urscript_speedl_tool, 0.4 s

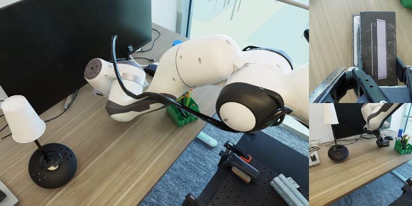R -79 782 684, 31 88 36, 50 17 -85, 52. Camera 842, 0 75 66, 100 0 0

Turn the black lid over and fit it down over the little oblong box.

speedl(in_tool([-0.001, 0.001, 0.000, 0.00, 0.00, 0.00]), a=5)
rq_move(140)
